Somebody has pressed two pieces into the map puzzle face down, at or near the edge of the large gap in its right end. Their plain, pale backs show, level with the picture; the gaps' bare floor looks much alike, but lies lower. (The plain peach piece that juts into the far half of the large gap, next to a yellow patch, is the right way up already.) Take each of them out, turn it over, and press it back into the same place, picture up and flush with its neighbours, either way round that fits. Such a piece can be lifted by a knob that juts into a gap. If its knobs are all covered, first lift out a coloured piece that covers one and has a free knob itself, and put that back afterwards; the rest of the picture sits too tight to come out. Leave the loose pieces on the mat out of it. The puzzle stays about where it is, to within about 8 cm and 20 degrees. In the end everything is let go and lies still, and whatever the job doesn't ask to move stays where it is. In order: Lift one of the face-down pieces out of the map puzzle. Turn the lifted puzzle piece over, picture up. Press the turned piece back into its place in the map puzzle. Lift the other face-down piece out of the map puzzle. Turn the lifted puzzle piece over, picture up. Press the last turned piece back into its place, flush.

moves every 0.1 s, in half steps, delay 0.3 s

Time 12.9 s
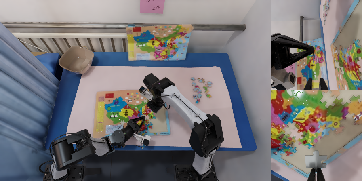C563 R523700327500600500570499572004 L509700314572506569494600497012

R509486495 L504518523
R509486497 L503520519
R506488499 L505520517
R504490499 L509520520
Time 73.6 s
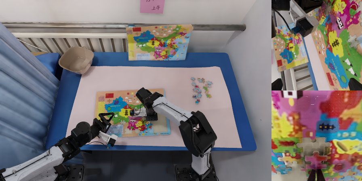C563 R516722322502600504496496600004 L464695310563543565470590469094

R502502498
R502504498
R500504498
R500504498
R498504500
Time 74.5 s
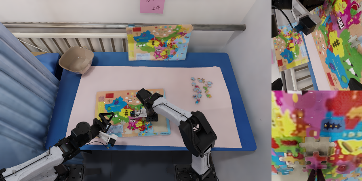C563 R517723321502600503495497600004 L465694310563543565470590470094

hold
hold
hold
hold
hold
hold
hold
R500500502
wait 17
R498498502500502500514
R498498502500502500507
hold
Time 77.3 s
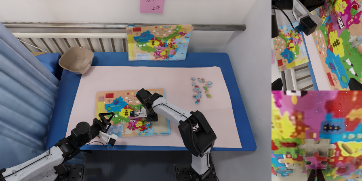C563 R517723321502600503495497600004 L464694310563543565470590470094

hold
hold
hold
hold
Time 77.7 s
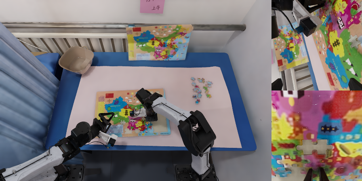C563 R516723322502600503496497600012 L464694310563543565470590470094

R500494498
R501488496
R498484498
R494478497
R482480499
R474484498
R478490496
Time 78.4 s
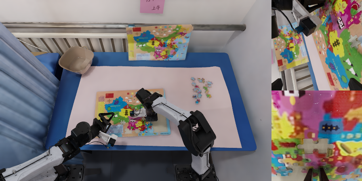C563 R516722322502600503496497600012 L464694310563543565470590470094

R483502493
R489510494
R489508494
R492508497
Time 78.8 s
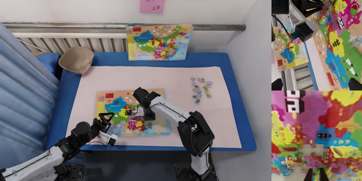C563 R513720322502600504496496600012 L464694310563543565470590470094

R494510497
R500512498
R504516499
R507514497
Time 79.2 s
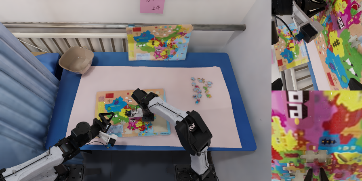C563 R512722321503600503496497600012 L464694310563543565470590470094

R507512495
R504506499
R502504498
R502504498
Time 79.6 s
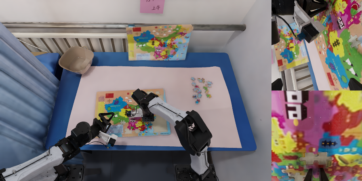C563 R512723321502600503496497600012 L464694310563543565470590470094

R502504498
R504504499
R504504499
R502504498
R502504498
R502504498
R502504498
R502504498
R500504498
R500504498
R500504498
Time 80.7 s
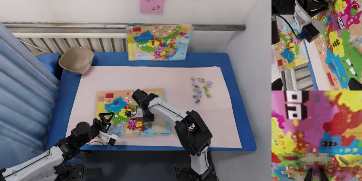C563 R512723321502600503496497600012 L464694310563543565470590470094

R502502498
hold
R500500500
R498498500
R498494500
R500492500
R500484502
R500474502
R504446501498498500540
R506418501498498500540
R520388501500500500540
R532364503502500502540
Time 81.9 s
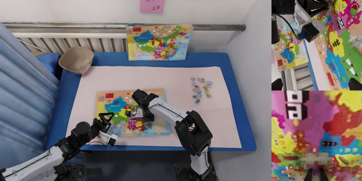C563 R512723321502600503496497600029 L464694310563543565470590470094

R552354503504500503536
R565356501502500502517
R562378494
R555396489
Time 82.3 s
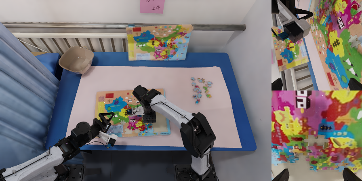C563 R515709322502600503495497600092 L464694310563543565470590470094

R535426486
R518448487
R510460490
R505462495
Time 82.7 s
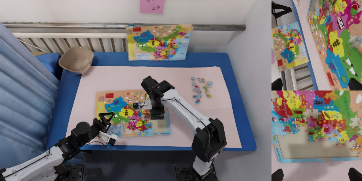C563 R523696323502600503496497600094 L464694310563543565470590470094

R502462498
R502462500
R500468500506500503500
R502478498
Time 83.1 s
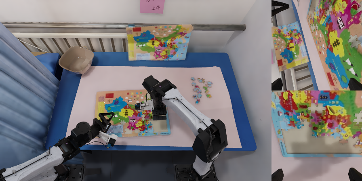C563 R524695321504600501495499600094 L464694310563543565470590470094

R502492498
hold
hold
R499504504
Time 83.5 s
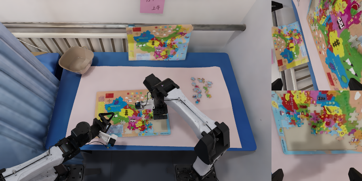C563 R524691321502600503494497600094 L464694310563543565470590470094

R499502504
R499502504
R500504502
R500504502
R500504502
R500504502
R500504502
R500504502
R500504502
R500504502
R500504502
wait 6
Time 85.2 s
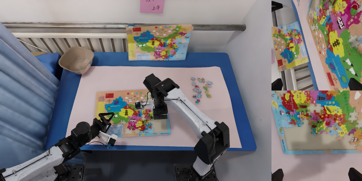C563 R524691322502600503495497600094 L464694310563543565470590470094

done
